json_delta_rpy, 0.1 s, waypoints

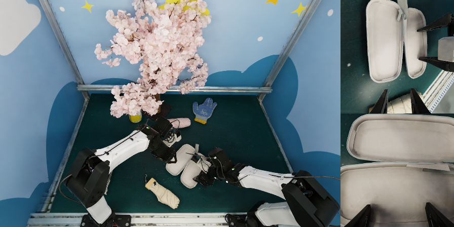R 217 -101 20, 31 50 -81, 84 -54 -1, 79. L 243 33 108, -4 -48 -88, -58 -70 41, 31. Camera -122 67 891, 63 -3 -78, -1 -100 3

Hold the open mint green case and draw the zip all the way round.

{"right": {"position": {"x": -3.0, "y": -5.8, "z": 32.5}, "rotation": {"roll": -1.8, "pitch": 2.1, "yaw": -0.3}, "grip": 0.88}, "left": {"position": {"x": -0.1, "y": -0.8, "z": -0.3}, "rotation": {"roll": 0.2, "pitch": 0.3, "yaw": 0.0}, "grip": 0.33}}
